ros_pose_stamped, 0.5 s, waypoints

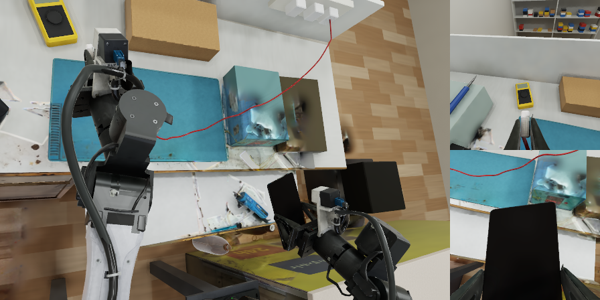R 256 -250 224, 62 14 -78, 20 -98 -1, 78. L 538 161 282, 93 20 -31, 20 -98 -4, 9. Camera 298 209 782, 16 -47 -87, -9 -88 46
right_pose: {position: {x: 0.2556, y: -0.2499, z: 0.2245}, orientation: {x: -0.937, y: -0.094, z: -0.333, w: 0.041}}
right_gripper: {position: 0.0776}
left_pose: {position: {x: 0.5378, y: 0.1613, z: 0.2824}, orientation: {x: -0.805, y: -0.070, z: -0.585, w: 0.072}}
left_gripper: {position: 0.0088}

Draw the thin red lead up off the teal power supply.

right_pose: {position: {x: 0.2556, y: -0.2499, z: 0.2245}, orientation: {x: -0.937, y: -0.095, z: -0.333, w: 0.041}}
right_gripper: {position: 0.0367}
left_pose: {position: {x: 0.6072, y: 0.2082, z: 0.1871}, orientation: {x: -0.811, y: -0.204, z: -0.530, w: 0.138}}
left_gripper: {position: 0.0000}
